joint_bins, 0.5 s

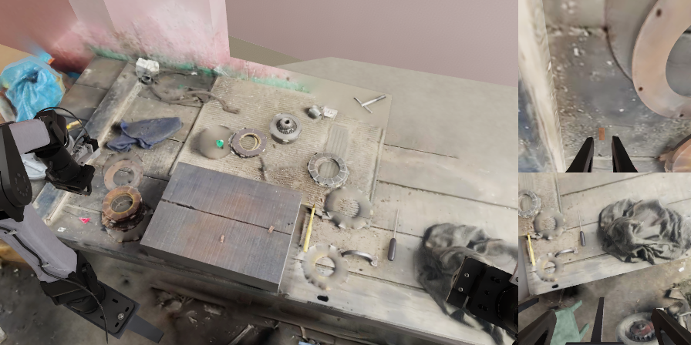R joints -14 76 99 -85 -6 -11, 273 -355 322, 48 1 -88, -1 -100 -2, 92. L joints 43 102 59 -47 1 29, 209 512 21, -1 -1 -100, 24 -97 1, 19. Camera 8 -110 861, 47 24 -85, 45 -89 0

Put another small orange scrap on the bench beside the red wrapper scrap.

128 128 128 128 128 128 255 105 90 163 55 131 99 54
